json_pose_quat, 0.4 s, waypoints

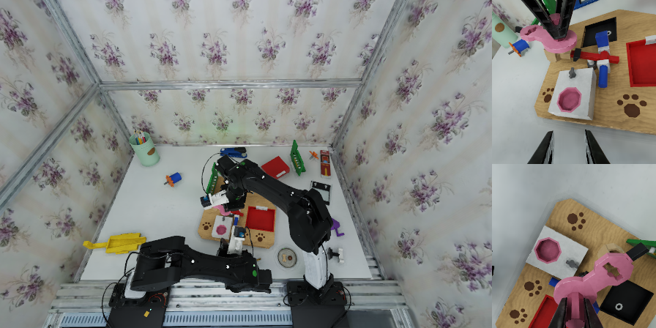R 273 13 143, -3 32 -95, 95 32 7, 14. L 158 9 97, 84 26 -48, 6 -92 -39, 29. Camera -127 -60 887, 64 -1 -77, -1 -100 0
{"right": {"position": [0.273, 0.013, 0.143], "rotation": [0.109, -0.571, -0.804, -0.124], "gripper": 0.014}, "left": {"position": [0.158, 0.009, 0.097], "rotation": [0.191, -0.857, 0.069, -0.473], "gripper": 0.029}}

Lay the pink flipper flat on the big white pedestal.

{"right": {"position": [0.265, -0.016, 0.116], "rotation": [0.005, -0.461, -0.888, -0.004], "gripper": 0.000}, "left": {"position": [0.155, 0.015, 0.051], "rotation": [0.223, -0.802, 0.117, -0.541], "gripper": 0.030}}
